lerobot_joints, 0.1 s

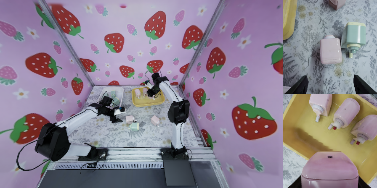R joints 15 122 119 -68 -9 -22, 466 -154 173, 27 25 -93, 63 -78 -2, 56. L joints -19 85 55 -41 35 60, 257 112 121, 5 -63 -77, -100 -9 1, 76. Camera -53 -57 801, 64 0 -77, -1 -100 0
{"right_j1.pos": 14.8, "right_j2.pos": 122.2, "right_j3.pos": 119.4, "right_j4.pos": -67.9, "right_j5.pos": -9.3, "right_j6.pos": -22.3, "right_grip.pos": 62, "left_j1.pos": -19.5, "left_j2.pos": 85.2, "left_j3.pos": 54.9, "left_j4.pos": -41.1, "left_j5.pos": 34.9, "left_j6.pos": 59.7, "left_grip.pos": 85}

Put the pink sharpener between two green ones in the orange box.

{"right_j1.pos": 12.9, "right_j2.pos": 130.4, "right_j3.pos": 131.7, "right_j4.pos": -70.7, "right_j5.pos": -12.5, "right_j6.pos": -30.1, "right_grip.pos": 16, "left_j1.pos": -19.5, "left_j2.pos": 85.2, "left_j3.pos": 54.9, "left_j4.pos": -41.1, "left_j5.pos": 34.9, "left_j6.pos": 59.7, "left_grip.pos": 86}
